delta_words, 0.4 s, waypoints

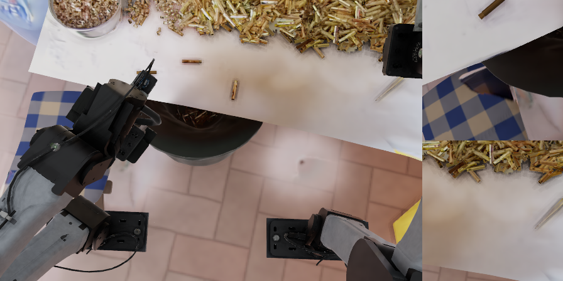R 280 542 268, 4 88 48, 100 -1 -6, 37. L -172 703 214, -5 84 54, 79 37 -50, 92. Camera 854, 0 97 23, 100 0 0

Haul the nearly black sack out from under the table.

R left 96 down 95 away 8 tipnear 3 cw 2 close 1 L right 68 down 130 near 36 tipaway 6 cw 21 tipleft 19
